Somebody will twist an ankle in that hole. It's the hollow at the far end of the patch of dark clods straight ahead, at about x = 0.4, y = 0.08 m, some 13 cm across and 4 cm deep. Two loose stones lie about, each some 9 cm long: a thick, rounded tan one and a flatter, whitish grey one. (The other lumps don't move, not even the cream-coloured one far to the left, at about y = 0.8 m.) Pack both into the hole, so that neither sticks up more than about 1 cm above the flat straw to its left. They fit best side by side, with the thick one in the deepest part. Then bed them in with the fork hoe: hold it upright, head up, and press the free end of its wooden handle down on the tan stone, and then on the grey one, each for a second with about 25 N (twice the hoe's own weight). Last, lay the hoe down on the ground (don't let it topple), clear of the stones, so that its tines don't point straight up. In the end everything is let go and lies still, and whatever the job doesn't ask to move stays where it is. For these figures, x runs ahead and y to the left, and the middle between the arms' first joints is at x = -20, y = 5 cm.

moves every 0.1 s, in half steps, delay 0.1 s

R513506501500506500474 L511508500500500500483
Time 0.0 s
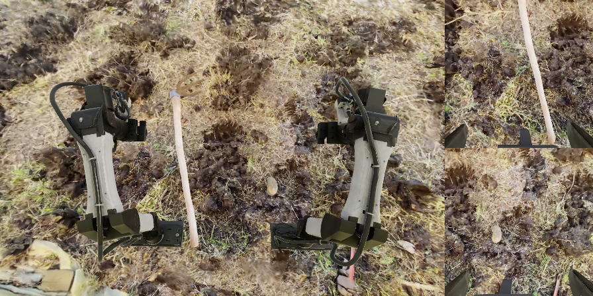C560 R585669359504588547600500492092 L423673362502588548600499498092

R524510504500510500474 L523514497499500499483
R549522510500520500488 L544526496497500500492
R568530515501528499500 L559530495
R566532510500528500500 L557526492503494500500
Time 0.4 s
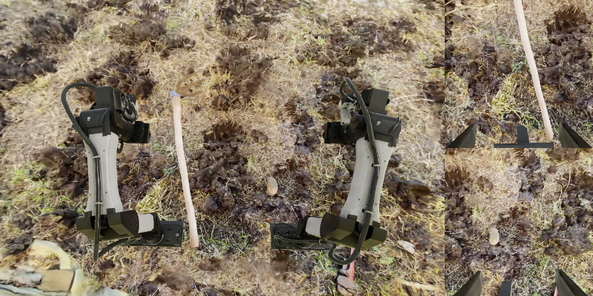C560 R590670361507588548599499486067 L429678362504590544600498494076

R568534509499530501500 L554526489501490499500
R572532510500534500500 L554528492501490499500
R579536512500536500500 L561534493500490500500
R555526505497528500500 L537518495503490500500
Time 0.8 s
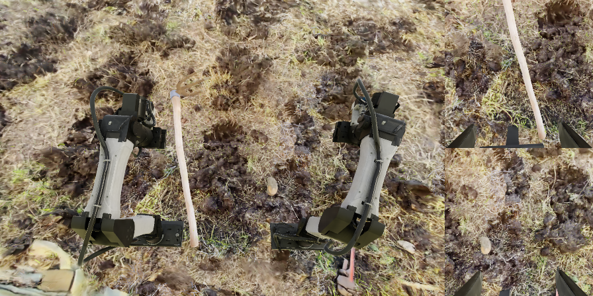C560 R601676363514587547596499472067 L440685360505591541600498493076

R557528500497528500500 L535518496503488500500
R565528500500532500500 L545522497504490499500
R579536500500538500500 L562532495503492500500
R582542492499540501500 L564536493501490499500
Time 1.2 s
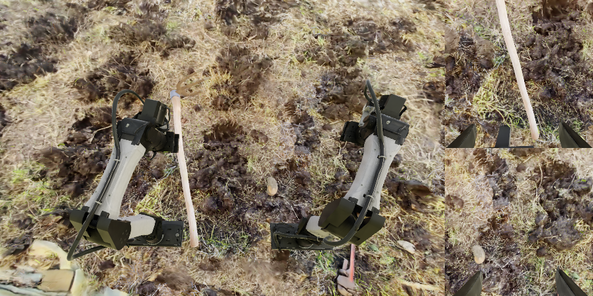C560 R613681365522587544590499457067 L451692359505592539600498493076

R582544484500540500500 L562538498503490500500
R581542476500540500500 L562542500500488500500
R554528481499528499500 L538530502500488503500
R555530479497528500500 L538530502500490503500
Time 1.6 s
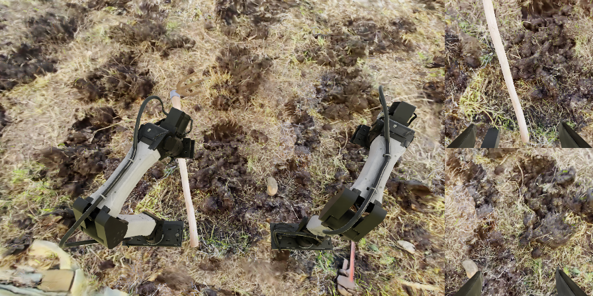C560 R624686363529587540582499443067 L461698357505592538600497493076

R564534479500530500500 L548532503504492501500
R579542472500538500500 L564542502501494501500
R555534476499528501500 L540532500500492503500
R554532475500528500500 L541530502501490501500
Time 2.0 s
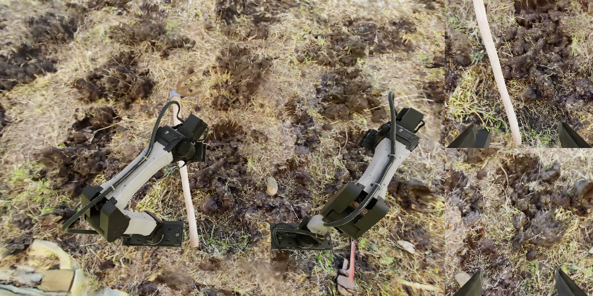C560 R634691361535587536573499432067 L470704356504593537600498494076

R562532472501532499500 L549532502504492501500
R574540464500538500500 L565542500503494503500
R551534472499528501500 L540532500501494504500
R548534464500528500500 L541532502503492503500
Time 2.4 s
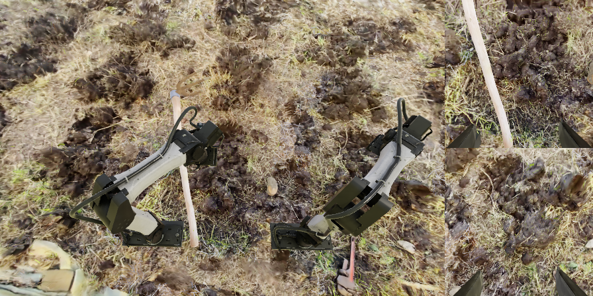C560 R643696357540586531563499422067 L479710355503593536600499495076

R553534456501532499500 L551532503504494501500
R564542442499538499500 L566544502
R545532458497528500500 L544530502503494503500
R543534455500528500500 L545524503506494500500
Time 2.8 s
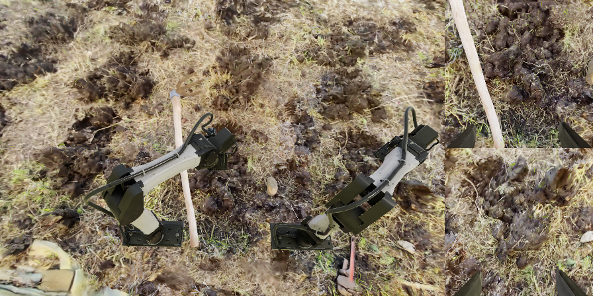C560 R652701351545586526552499414067 L488717354501594535600501495076

R547534451501532499500 L558522507509494497500
R557542438501538499500 L572532507507496499500
R543534452499530501500 L554520509507496499500
R540536449499530501500 L559512512510496496500
